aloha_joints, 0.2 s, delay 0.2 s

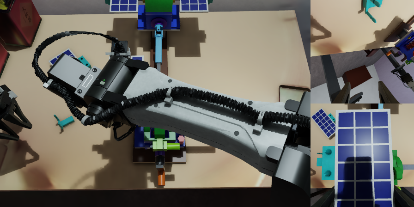R joints 62 120 103 -59 23 59, 276 59 279, 44 0 -90, 0 -100 0, 78. L joints 21 129 75 -70 28 6, 265 326 149, -30 -61 -73, 47 -76 45, 44. Camera 12 -7 856, 41 0 -91, -1 -100 -1
[0.361, 2.248, 1.304, -1.221, 0.489, 0.112, 0.47, 1.077, 2.102, 1.794, -1.035, 0.403, 1.027, 0.83]

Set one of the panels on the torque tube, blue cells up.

[0.361, 2.248, 1.304, -1.221, 0.489, 0.112, 0.47, 1.179, 2.230, 1.919, -1.035, 0.484, 1.144, 0.39]
